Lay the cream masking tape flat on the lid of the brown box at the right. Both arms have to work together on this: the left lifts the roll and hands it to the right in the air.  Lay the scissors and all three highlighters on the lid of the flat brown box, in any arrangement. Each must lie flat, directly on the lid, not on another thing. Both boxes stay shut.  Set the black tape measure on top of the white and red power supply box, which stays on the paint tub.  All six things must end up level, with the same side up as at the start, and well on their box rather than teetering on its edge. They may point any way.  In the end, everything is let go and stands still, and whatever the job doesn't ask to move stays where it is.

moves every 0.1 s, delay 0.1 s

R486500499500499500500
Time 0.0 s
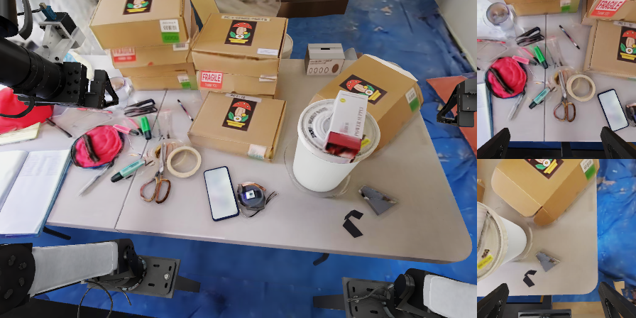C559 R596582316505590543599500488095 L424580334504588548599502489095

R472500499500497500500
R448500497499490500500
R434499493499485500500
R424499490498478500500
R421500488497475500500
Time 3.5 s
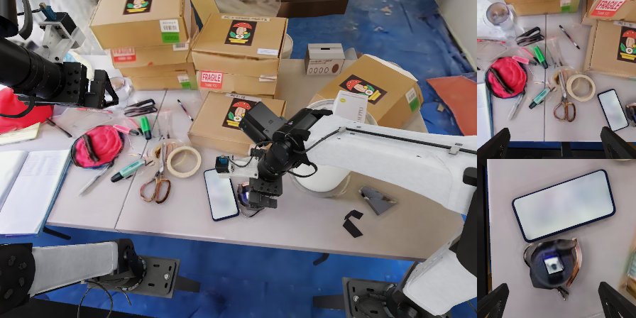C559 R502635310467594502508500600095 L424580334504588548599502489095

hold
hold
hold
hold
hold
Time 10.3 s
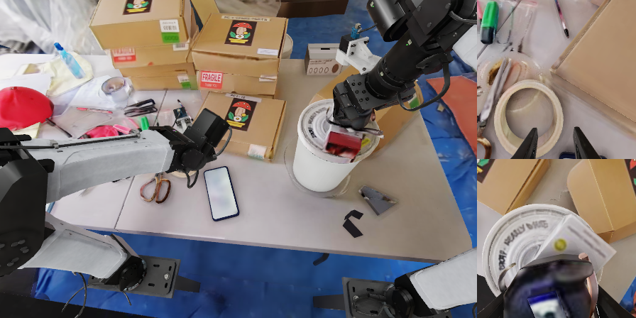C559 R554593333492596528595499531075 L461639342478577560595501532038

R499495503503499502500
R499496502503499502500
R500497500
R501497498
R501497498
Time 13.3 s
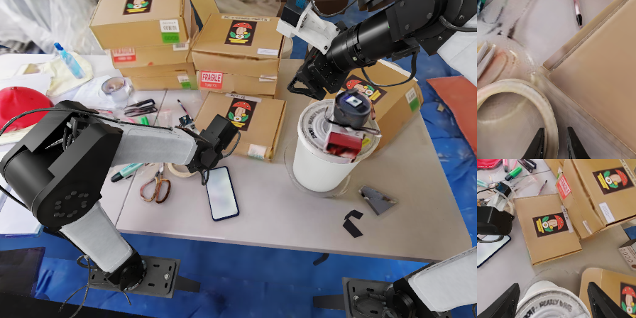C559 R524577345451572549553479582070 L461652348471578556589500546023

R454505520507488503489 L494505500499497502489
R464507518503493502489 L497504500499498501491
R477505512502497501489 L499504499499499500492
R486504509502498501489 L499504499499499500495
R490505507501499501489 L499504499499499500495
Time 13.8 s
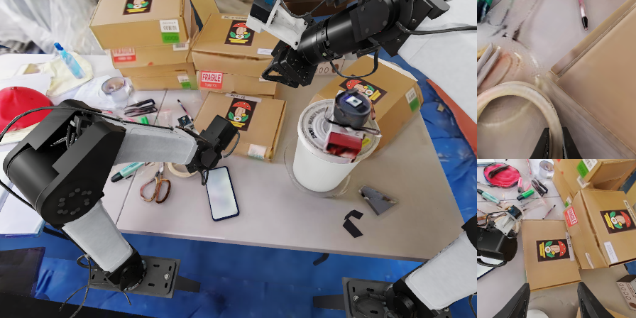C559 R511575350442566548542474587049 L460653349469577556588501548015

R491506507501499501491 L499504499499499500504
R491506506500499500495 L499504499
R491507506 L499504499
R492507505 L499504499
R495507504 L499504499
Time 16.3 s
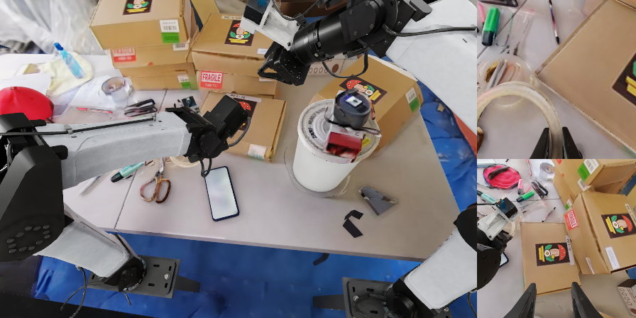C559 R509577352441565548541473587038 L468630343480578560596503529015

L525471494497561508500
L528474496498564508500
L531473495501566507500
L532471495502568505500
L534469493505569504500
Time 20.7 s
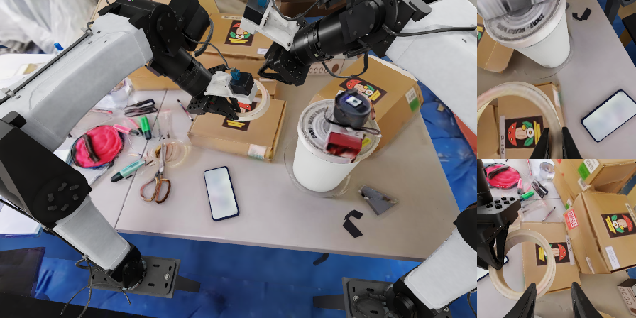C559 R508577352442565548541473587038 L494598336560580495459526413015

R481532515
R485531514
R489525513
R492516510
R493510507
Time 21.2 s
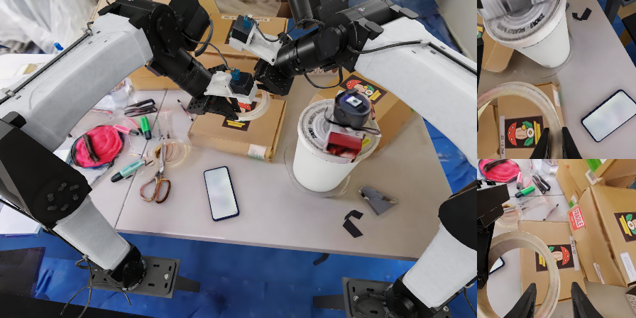C559 R503588356442567547540473588038 L494598336560580495459526413015

R494508505
R495509504
R496510503
R497509502
R497509501
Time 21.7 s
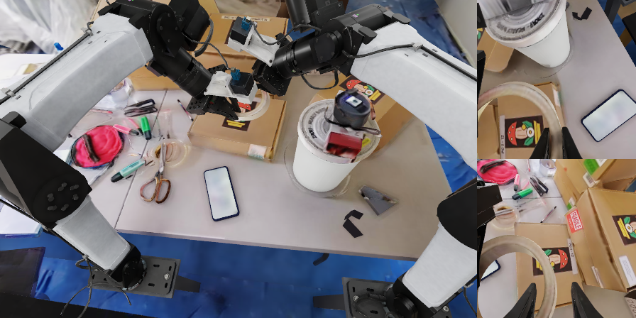C559 R502588358441565548540472587038 L494598336560580496459526413015

R497508500
R497508500
R498507500499500500494
R499504501499499500494
R500501501500500500489
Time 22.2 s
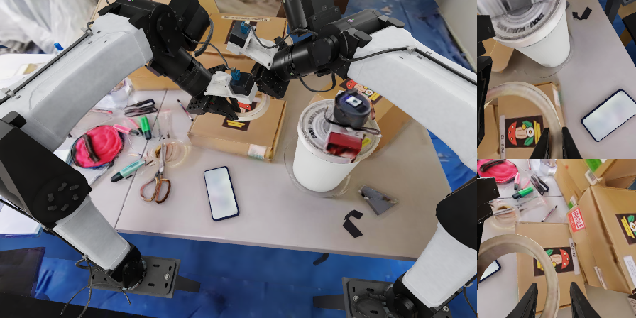C559 R502590358441566547540473587034 L494598336560580496459526413015

R500500500500500500489
R500498500501500501489
R502498501501500500489
R502498501501500500489
R503498501501500500490
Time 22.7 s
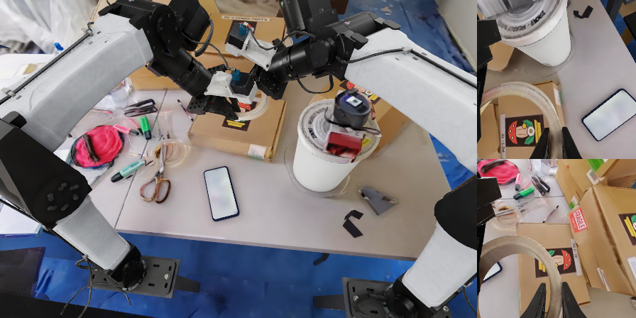C559 R501591358441566547541474588017 L494598336560580496459526413015

R502498499501499499491
R502499498501498499492 L500500498
R501499498501498499495
R501499498501498499495
R500499497501498499504
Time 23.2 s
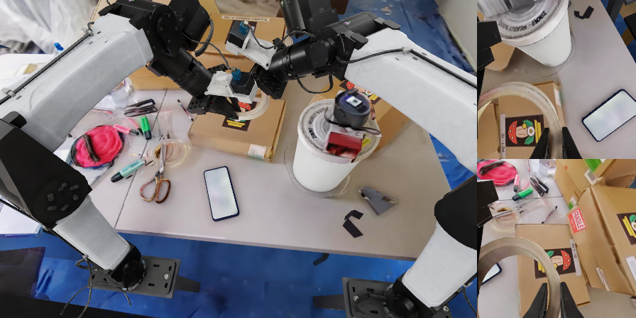C559 R501590358441565547542474587015 L494598336560580497460526412015

R500499497
R500499498
R501499498
R501499498
R500499498
R500499498
R500499498
R501499498
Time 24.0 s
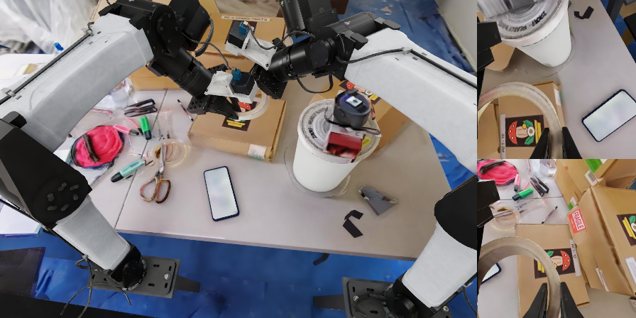C559 R501590358441565547541473587015 L494598336560580496460526412015

R501500498
R500500498
R500500498
hold
hold
L500500500501501500522
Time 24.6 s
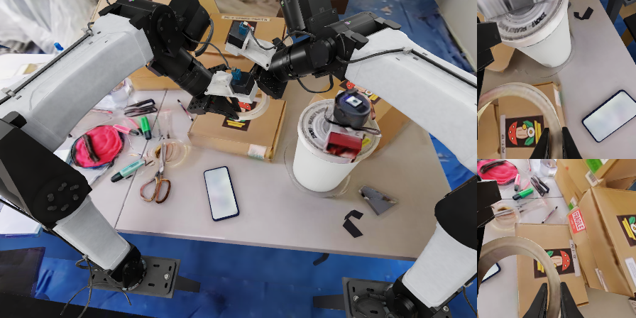C559 R501590358441565547540473587015 L494598336560580496460526412015

L500500500501500500522
L499500502500498501513
R499493504499504504500 L500500503499496501500
R498492505500504504500 L494489504499496501500
R498492505500504504500 L489478504499496501500
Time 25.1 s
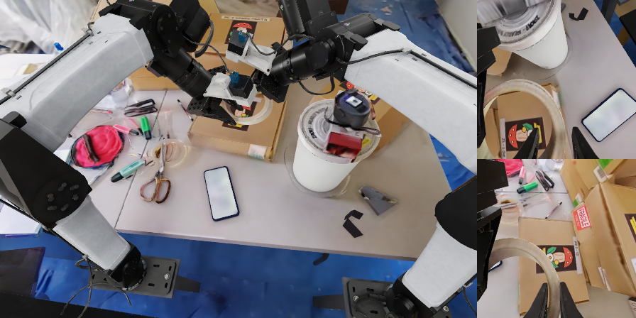C559 R502592356442568545536472589014 L494598335560580494456527414035

R499479505500504504500 L480459504499497501500
R500466505500504504500 L472449503498497501500
R511450509500506503500 L462483497495487503500
R523450512496508501500 L456521488491478504500
R547474520490512498500 L454547484487465506500
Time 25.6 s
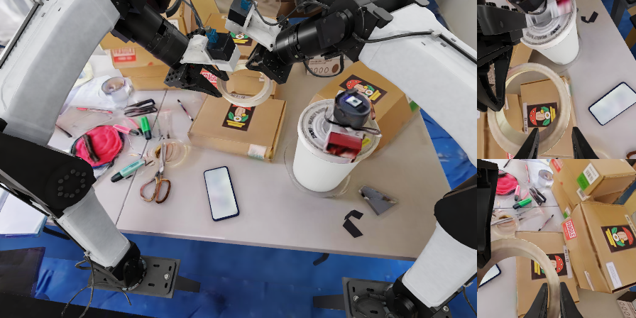C559 R502576357439562550541470586014 L486582338563578502463533413036

R566486529489515498500 L452549495489453508500
R578510527485517497500 L460537511496446506500
R577527526482516497500 L462531516499442505500
R574536525483516499500 L462528519498440504500
R572534526487516502500 L461529520497438503500
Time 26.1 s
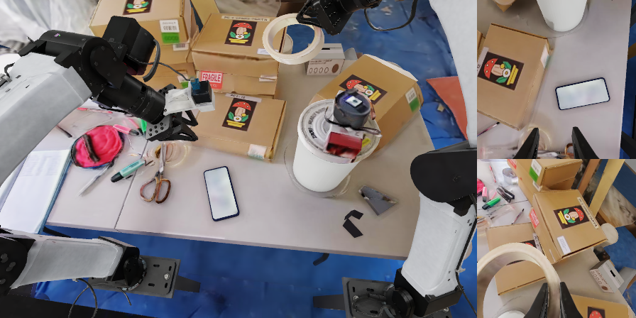C559 R533563371452563561561474575014 L468603327548586519516512402036

R572535526488516503500 L460529519497437501500
R571527527491517504500 L459530517497436500500
R567525528494517505500 L457529515498436499500
R564542530492517505500 L456529515498436498500
R558565530486516505500 L453532513499437497500
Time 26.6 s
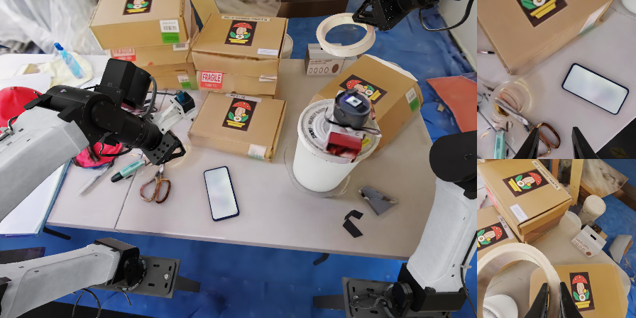C559 R562570379464567565578483560014 L457616327527590533570505429036

R555571529485517505500 L451534511500437497500
R551569530489516505500 L452532510502445497500
R550576529491516505500 L454529510504453497500
R550580529492515504500 L460523511506468499500
R551577530495514504500 L466519511507480500500
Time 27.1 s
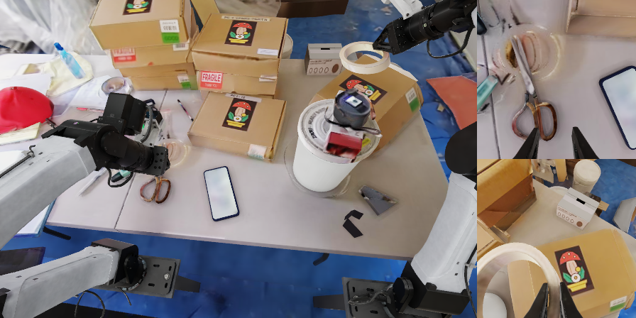C559 R586597386473576560591499542014 L440634325506594535599498487036

R546568529499511502500 L474513511508489501500
R542566525499509501500 L479509511508493502500
R532562521499505501500 L487503511508496502500
R525558519 L492498511507498502500
R517553513 L494496510506498502500
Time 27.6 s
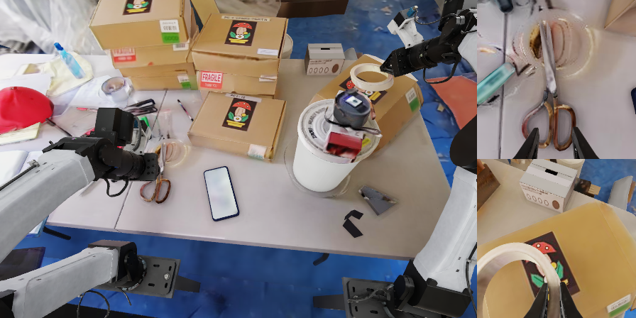C559 R601617394479576562595501531014 L434639326503593537600499496036

R511549509 L494497509505498502500
R505541506 L494497508505498502500
R502535505 L494497508505497502500
R501531504 L495498506504498502500
R501529503 L496499503502498501500
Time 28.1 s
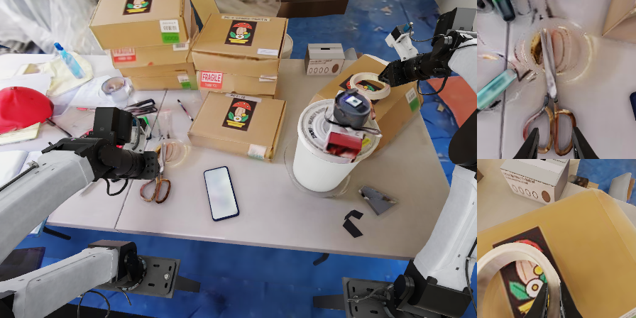C559 R603625395480575563595501530014 L433638328503591541600499495036

R501528502 L496500502
R501527500497499500500 L497500500
R500528499496499501500 L498500500
R500527498496499501500
R501524499496499501500
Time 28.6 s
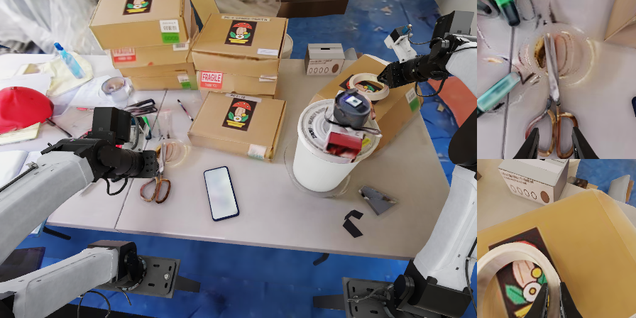C559 R604626396480574564595500530014 L432638328502591542600500496036

R500522499496499500500
R500517498497499500500
R500508498
R500506498
R500506498
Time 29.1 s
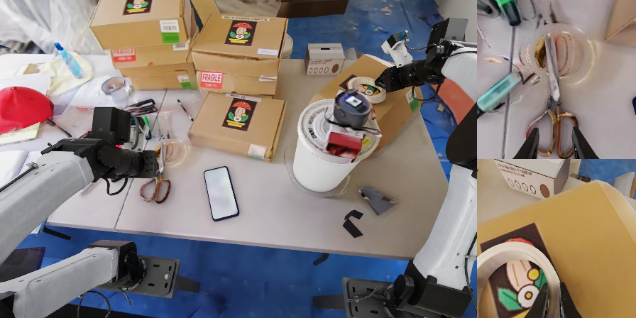C559 R604630396478575563595501531013 L432638328502591542600500497036

R500506498
R500505498
R500506498
R501505498
R501505498
R501505498
R501505498
R501505498
R500504498
R500504498
R500504498
R500504498
R500504498
R500503498
R500503498
R500503498
R500502498499500500504
R500502498
R500500498 L500509509
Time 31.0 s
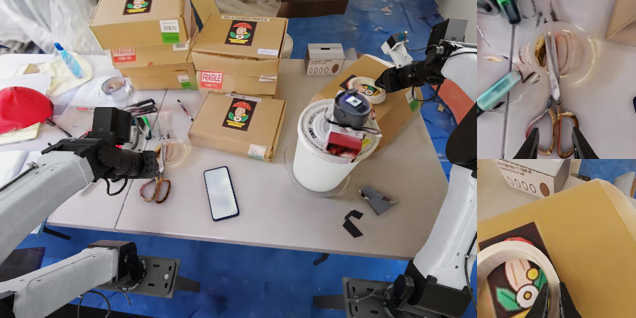C559 R604631396478575562595501532013 L432638328502591541600500497036

R500497498 L500518519
R500497499 L500528526501501500500
R500496499 L501531531504502500500
R500496499499500500520 L502527526506502500500
R500496499499500500520 L502525519506502500500
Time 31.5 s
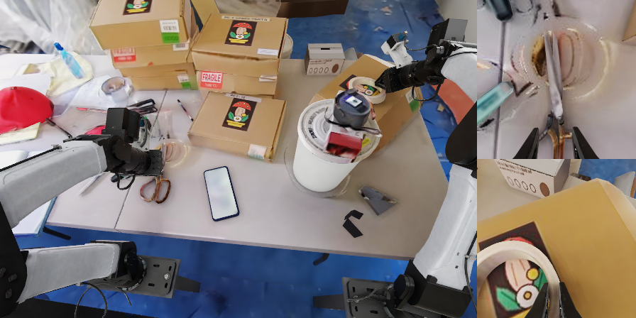C559 R604632395479577560595502531019 L432649334501593537600500498036

R500492502502500500513 L501518512505502500500
R500484505504500500500 L501514508505502500500
R500471505504500500500 L501509506504502500500
R500457505504500500500 L501508503503502500500
R498440495506500500500 L501506501502502500500
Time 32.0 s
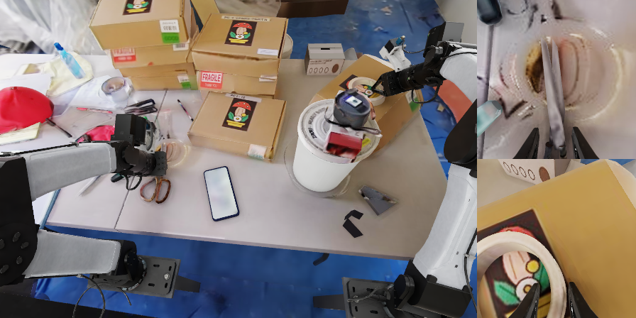C559 R604633394479579557595504531032 L432653337501592540600500498036

R496429484507499499500 L501506499
R492430469507499500500 L501505498501502500494
R490423461509499499500 L501505497500502500494
R492425463512499498500 L501505497500502501489
R494433469513499498500 L501505497500502501489
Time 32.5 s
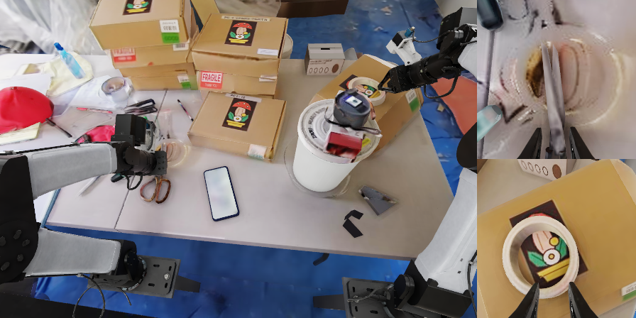C559 R601620381478582553595506531032 L432654338501591542600500498027

R496446478512499499500 L501505497500502500489
R497457483511499499500 L501503499500502500489
R498463492511499499500 L501502499500501500490
R498464498511499499500 L501502498499501500492
R499463504513499499500 L501502498499500500492
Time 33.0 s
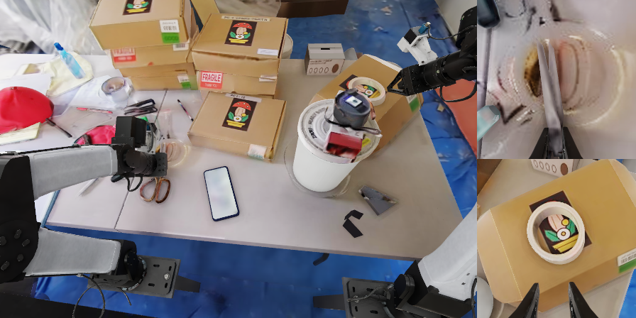C559 R600615373478582553595506530032 L432654338501591542600500496015

R499463505513499499500 L501502498499500500495
R499462505513499499500 L501502498499500500504
R499460507513499499500 L501502498
R499463507513499499500 L500502498
R499472506510499500500 L500502498
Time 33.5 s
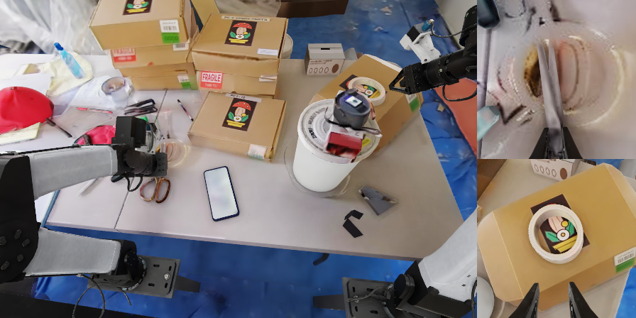C559 R600611372479580556595504530032 L432654338501591542600500496015

R499484505506499500500 L500502498
R499496503 L500502498
R499502502 L500502498
R500503501 L500502498
R500503501 L500502498
